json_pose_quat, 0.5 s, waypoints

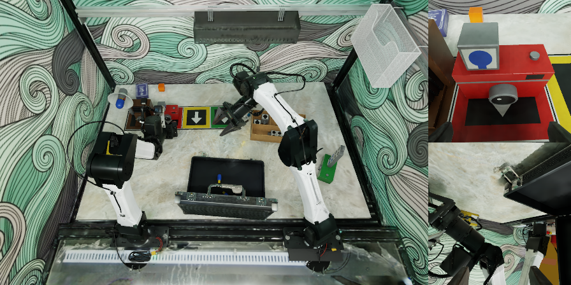R 369 25 162, -31 70 -64, -86 -49 -12, 51. L 473 270 47, 87 1 -49, -1 -100 -2, 84. Camera -136 26 888, 52 2 -85, 1 -100 -2
{"right": {"position": [0.369, 0.025, 0.162], "rotation": [0.258, -0.796, 0.433, 0.334], "gripper": 0.051}, "left": {"position": [0.473, 0.270, 0.047], "rotation": [0.008, -0.863, 0.008, -0.505], "gripper": 0.084}}

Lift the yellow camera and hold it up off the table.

{"right": {"rotation": [0.258, -0.796, 0.433, 0.335], "gripper": 0.052}, "left": {"position": [0.383, 0.349, 0.096], "rotation": [0.081, -0.967, 0.062, -0.232], "gripper": 0.085}}
